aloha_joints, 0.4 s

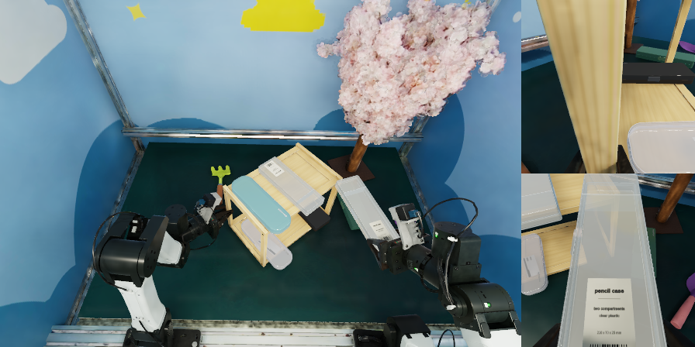R joints 8 32 51 -56 -12 -8, 193 -253 258, 76 27 -59, 33 -94 0, 71. L joints -4 104 24 67 45 8, 363 155 105, 63 -76 -16, -77 -64 1, 18. Camera -129 56 877, 64 -1 -77, 1 -100 1
[-0.077, 1.820, 0.421, 1.174, 0.782, 0.135, 0.20, 0.147, 0.555, 0.888, -0.980, -0.212, -0.147, 0.78]

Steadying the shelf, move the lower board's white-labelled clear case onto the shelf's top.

[-0.077, 1.820, 0.421, 1.174, 0.782, 0.135, 0.00, 0.168, 0.870, 1.030, -0.849, -0.306, -0.227, 0.63]
